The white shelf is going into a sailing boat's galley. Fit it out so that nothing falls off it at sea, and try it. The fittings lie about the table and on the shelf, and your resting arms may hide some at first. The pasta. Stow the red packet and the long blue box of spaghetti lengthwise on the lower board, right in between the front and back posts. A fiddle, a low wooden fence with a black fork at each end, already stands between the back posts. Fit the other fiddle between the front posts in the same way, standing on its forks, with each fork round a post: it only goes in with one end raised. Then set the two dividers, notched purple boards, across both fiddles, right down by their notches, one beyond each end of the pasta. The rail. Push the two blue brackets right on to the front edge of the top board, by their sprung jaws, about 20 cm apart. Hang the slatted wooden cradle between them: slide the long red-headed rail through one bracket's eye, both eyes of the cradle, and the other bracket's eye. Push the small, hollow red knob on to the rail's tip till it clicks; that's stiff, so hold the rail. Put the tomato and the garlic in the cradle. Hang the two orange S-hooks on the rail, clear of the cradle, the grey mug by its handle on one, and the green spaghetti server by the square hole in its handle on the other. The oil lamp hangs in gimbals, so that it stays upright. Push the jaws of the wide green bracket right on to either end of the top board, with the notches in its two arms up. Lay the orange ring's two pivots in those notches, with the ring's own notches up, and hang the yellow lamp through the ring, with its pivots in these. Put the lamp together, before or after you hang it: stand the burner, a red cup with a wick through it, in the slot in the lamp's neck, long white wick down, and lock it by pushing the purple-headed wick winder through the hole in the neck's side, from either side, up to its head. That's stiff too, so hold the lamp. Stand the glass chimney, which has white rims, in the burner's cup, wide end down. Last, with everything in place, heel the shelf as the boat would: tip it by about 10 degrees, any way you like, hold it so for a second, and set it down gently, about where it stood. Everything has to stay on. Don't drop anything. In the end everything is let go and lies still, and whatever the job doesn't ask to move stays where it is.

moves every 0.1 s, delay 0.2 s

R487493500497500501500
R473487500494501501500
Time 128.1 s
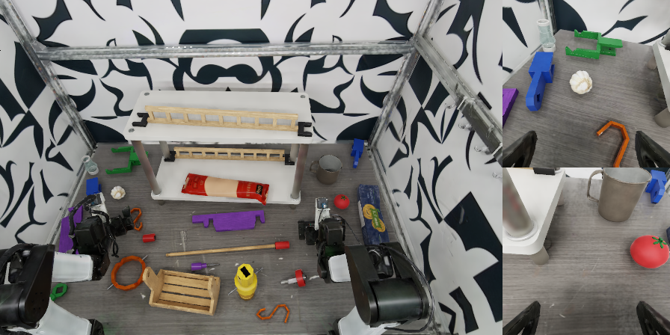C550 R551711373504551586600492500094 L387703375479540589597496525093

R463478500492502502500
R473479500494504502500
R479488495492506501500
R478497489490507500500
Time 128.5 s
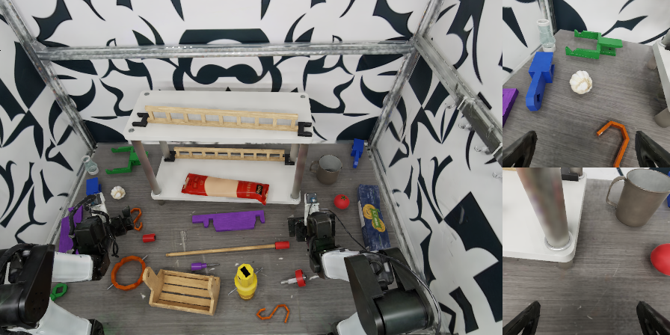C550 R539705374499554584600494505094 L387703375479540589597496525093

R470494489490506500500
R476490493493505500500
R478490494494506500500
R476493492494506500500
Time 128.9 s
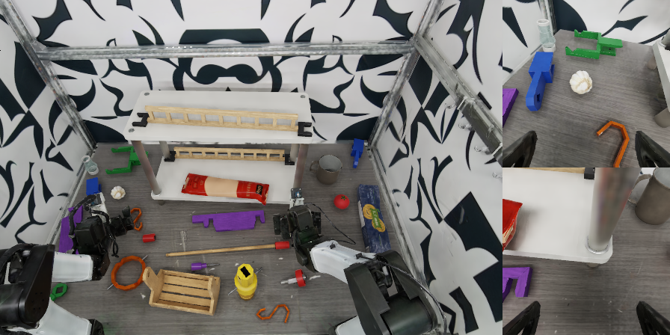C550 R528703372498562578600495506094 L387703375479540589597496525093

R468494491494505500500
R475497493495505499500
R478500494494506498500
R476501495494506498500
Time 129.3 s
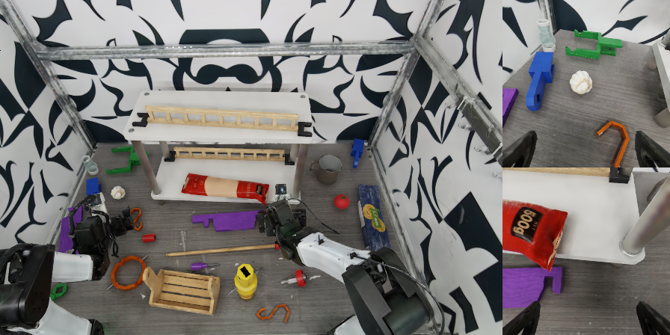C550 R516700371497566575600497506094 L387703375479540589597496525093

R468498496495505499500
R475498496496504499500
R476499498496505498500
R475501500496506498500
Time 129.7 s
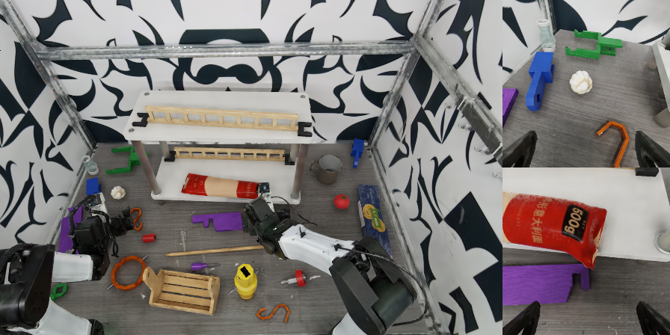C550 R504700370497570572600498506094 L387703375479540589597496525093

R467501502496506498500
R475501499497505498500
R478502503497505498500
R479503507497506498500
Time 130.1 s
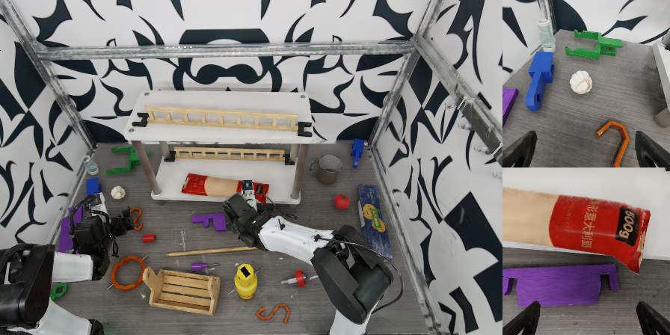C550 R492700371497573569600500505094 L387703375479540589597496525093

R475502511497506498500
R477502508498505498500
R485502507498505498500
R492502507498505497500
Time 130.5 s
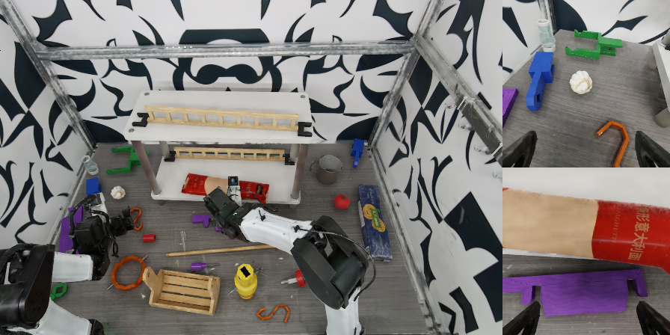C550 R482701375497575566600501503094 L387703375479540589597496525093

R495502508498505497500
R496502506499504497500
R498502505499504497500
R498502504499503497500
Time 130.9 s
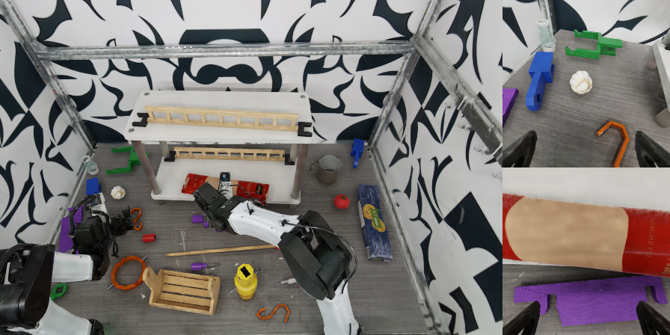C550 R478701378498576565600502500094 L387703375479540589597496525093

R498502504499503497500
R498502504499503498500
R498502503499503498500
R500502502500503498500
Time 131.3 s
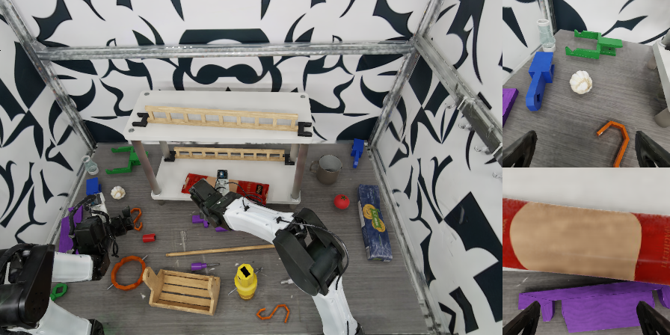C550 R476702380499577564600502499094 L387703375479540589597496525093

R502502500500502497500
R503501499500502497500
R503501499500502497500
R502501499500502497500
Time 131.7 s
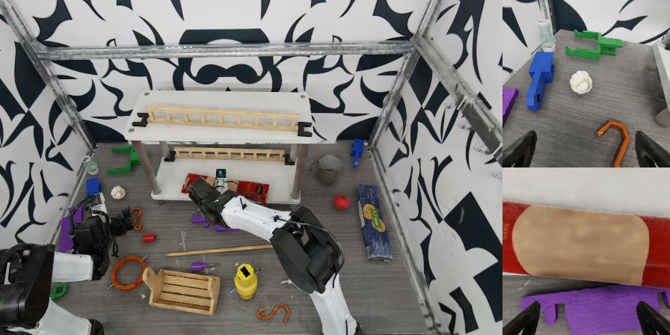C550 R475702380500577564600502498094 L387703375479540589597496525093

R502501499
R503501499
R503500499
R503500499
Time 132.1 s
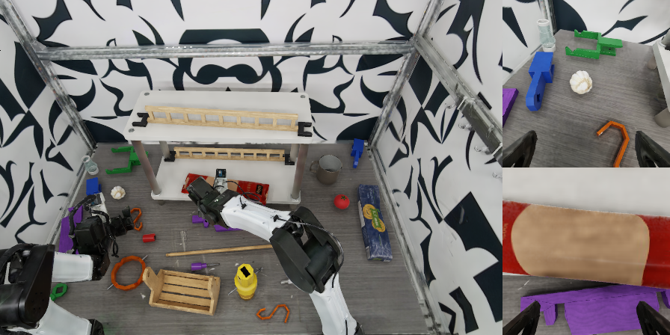C550 R475702380500577563600502498094 L387703375479540589597496525093

R502500499
R502500499
R502500499
R502500499
R505500500501500495500
R508500501501499492500
R508502505501499492500
R508503509502500492500
R499503515502499498500
R491502519503498503500
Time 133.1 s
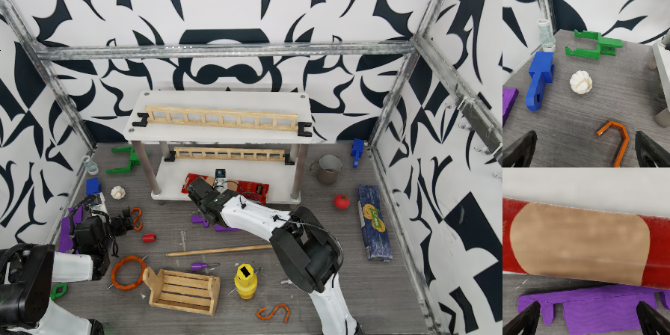C550 R475702380501578563600499500094 L387703375479540589597496525093

R497503519501498502500
R503506517498499499500
R504504519498499497500
R504502522
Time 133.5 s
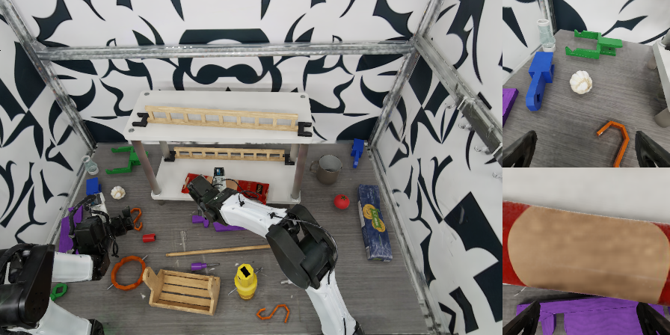C550 R474705384499578563600500501094 L387703375479540589597496525093

R504500523
R505501528
R506502533
R507503537
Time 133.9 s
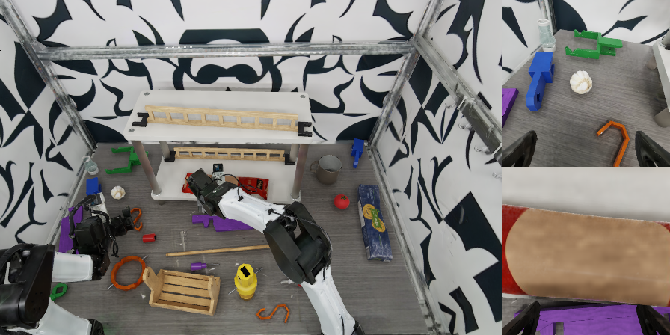C550 R474704387500580560600498503094 L387703375479540589597496525093

R508504538503501501500
R509506536503502500500
R507506529
R505506525
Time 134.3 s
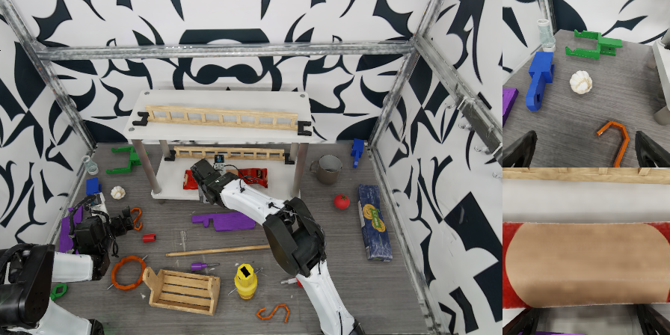C550 R475704397499579562600500502094 L387703375479540589597496525093

R505506524
R506506521
R507506517
R507507513498501497500
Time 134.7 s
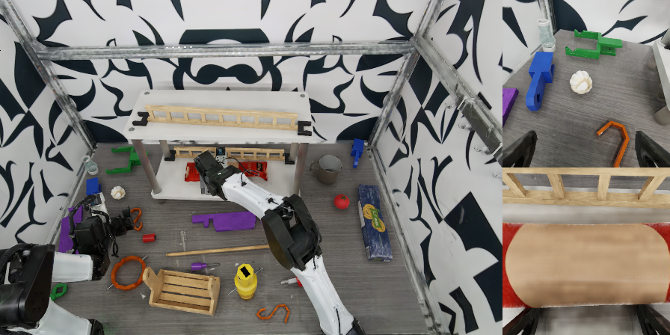C550 R474704405498578563600500502094 L387703375479540589597496525093

R507507511498501497500
R507506511
R508506511
R508506510
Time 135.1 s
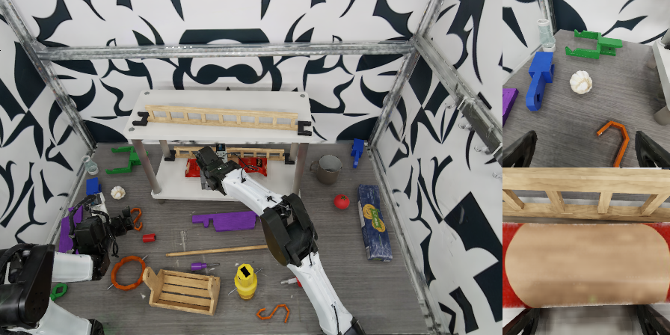C550 R474704408499578563600500502094 L387703375479540589597496525093

R508505509500503499500
R509503508502506500500
R509503507502506500500
R508503507502506500500
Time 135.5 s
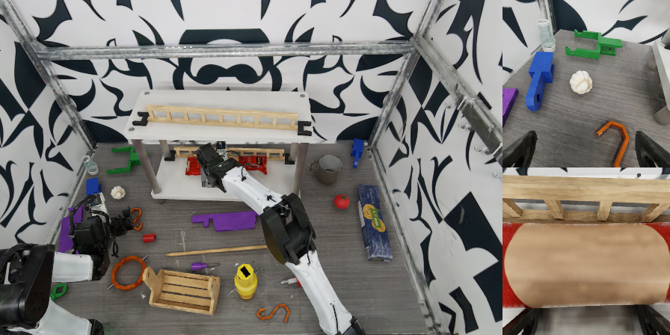C550 R474704410499578563600500502094 L387703375479540589597496525093

R508503506502505500500
R508503506502505499500
R508504506502505499500
R508503506502505499500
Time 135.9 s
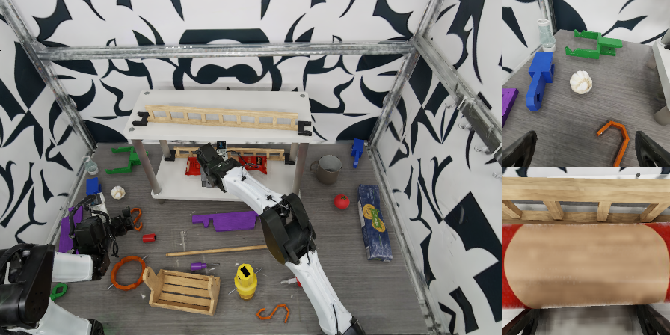C550 R474704410499578563600501501094 L387703375479540589597496525093

R508503506502505499500
R508504506502505499500
R508504506502505499500
R508504506501505499500
R509504506501505499500
R508503506502505499500
R508503506501504499500
R508504506501504499500
R508503506501504499500
R508503508501504499500
R508503510501504499500
R509503510501504499500
R509504508501504499500
R509504506501504499500
R509504506501504499500
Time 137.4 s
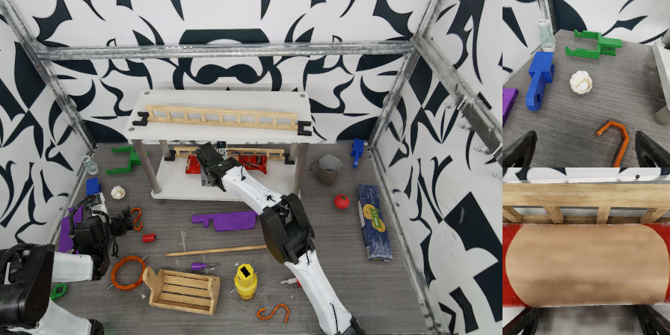C550 R474704411499578563600501501094 L387703375479540589597496525093

R509504506501504499500
R509504506501504499500
R509504506501504499500
R509504506501504499500
R508504506501503499500
R507503505501503498500
R505503502
R503504500
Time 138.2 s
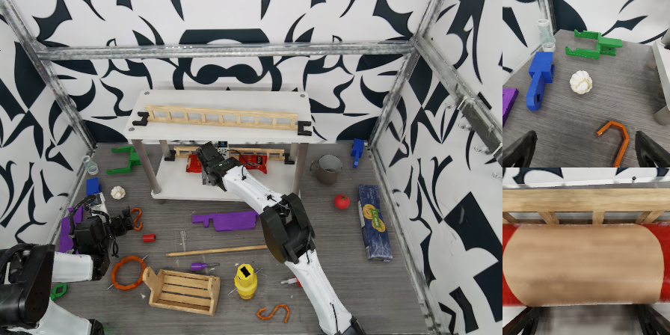C550 R475703412500577564600501498094 L387703375479540589597496525093

R502503499
R502504499
R502503499
R501503499
R501503499
R501503499
R501503499
R501503499
R501503498
R501503498
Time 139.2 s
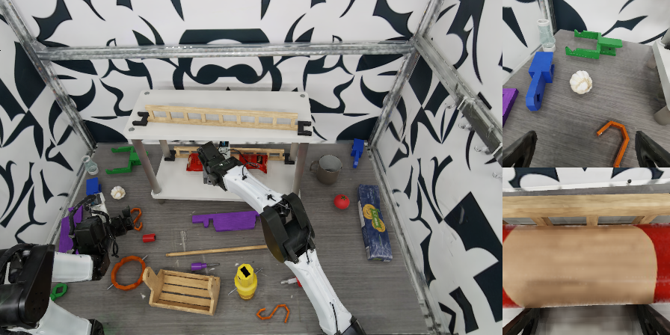C550 R476704413502576565600501497094 L387703375479540589597496525093

R501503498
R500498484
R499492470498499500500
R498490465
R498484455497498501500
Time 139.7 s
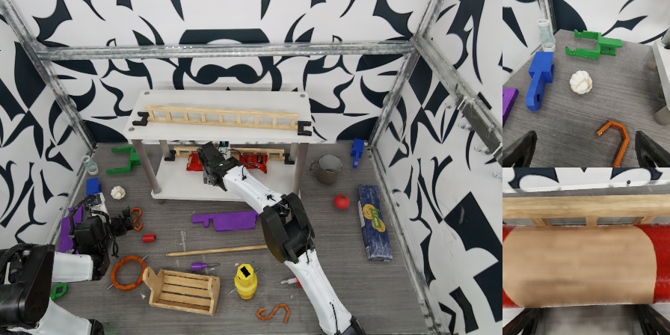C550 R477704412503575566600500496094 L387703375479540589597496525093

R496478451499497501500
R494476452500496501500
R502470458504496501500
R512465465508497501500
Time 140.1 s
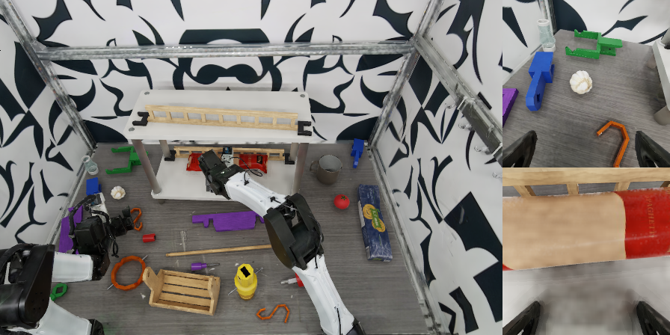C550 R479703400505577563600498495094 L387703375479540589597496525093

R522459468511498501500
R525455474513498502500
R525455479514498503500
R526457480513498503500
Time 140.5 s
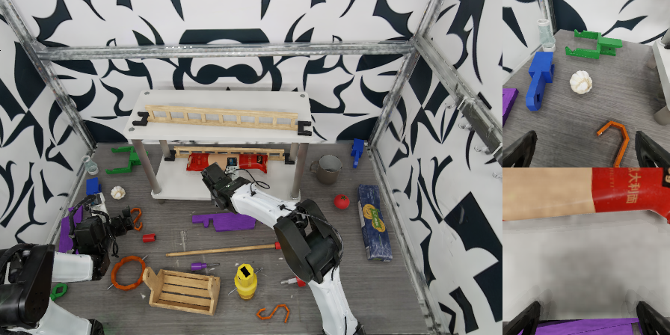C550 R487700389507575565600495495094 L387703375479540589597496525093

R516464487511498503500
R519467490510499503500
R524470489509499503500
R533472483508499502500
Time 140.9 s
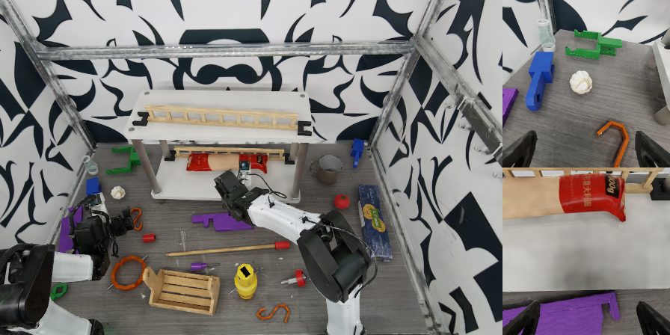C550 R495693384507570571600497494094 L387703375479540589597496525093

R523471488508498502500
R522471490508498503500
R524474490507497502500
R534478485506498502500
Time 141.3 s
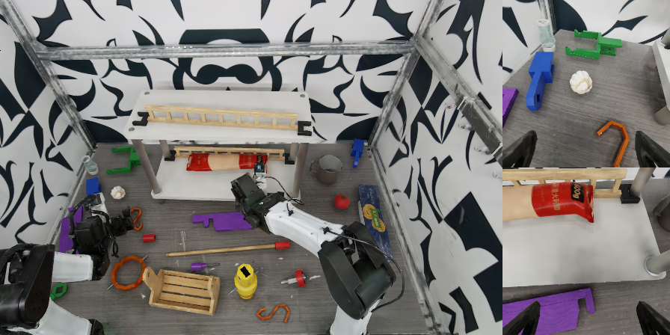C550 R506690381508567573600497491094 L387703375479540589597496525093

R522479488506497502500
R519480489505496504500
R520483490505495504500
R529485487504495504500
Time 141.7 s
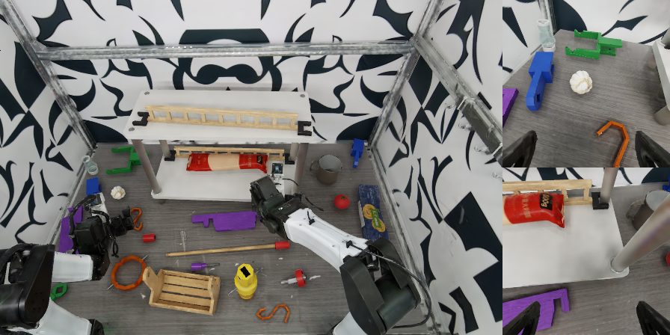C550 R518687378512565575599496487094 L387703375479540589597496525093

R519484490504495503500
R516485491504494504500
R519488492503493504500
R528492489503494503500
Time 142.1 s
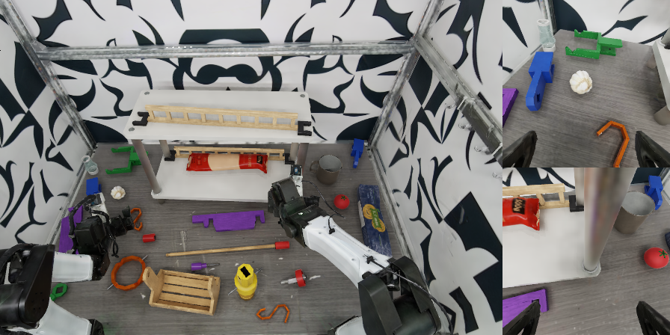C550 R529685376514564575599497485094 L387703375479540589597496525093

R518489492504494503500
R514490492504493503500
R517492493504492503500
R527494492503493503500
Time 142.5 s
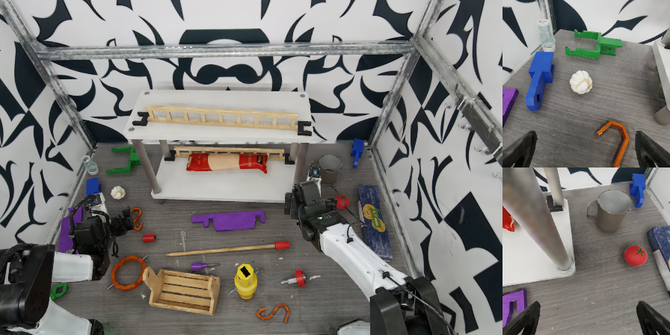C550 R541685373515565574598497482094 L387703375479540589597496525093

R516491494504493503500
R511492496505491503500
R513495496505490503500
R524498494504492502500
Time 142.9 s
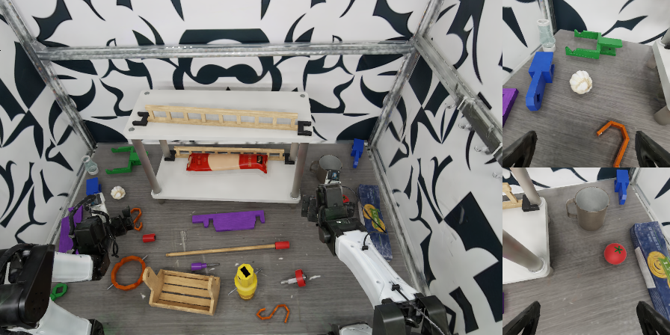C550 R553686371516566573598498480094 L387703375479540589597496525093

R514494497505492502500
R510494499506490502500
R513496499506489502500
R523500497506491501500
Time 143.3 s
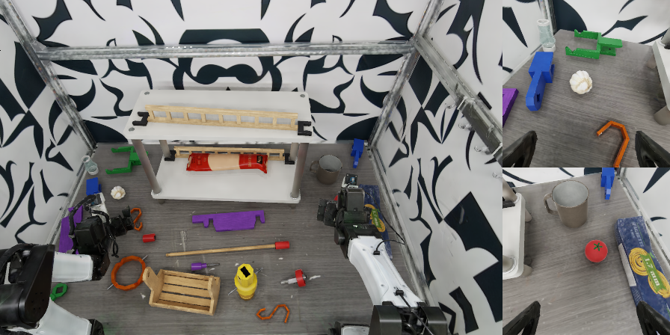C550 R564689369517567572598499478094 L387703375479540589597496525093

R512497499506491501500
R508499501507489500500
R510503502507488500500
R520509500506489500500
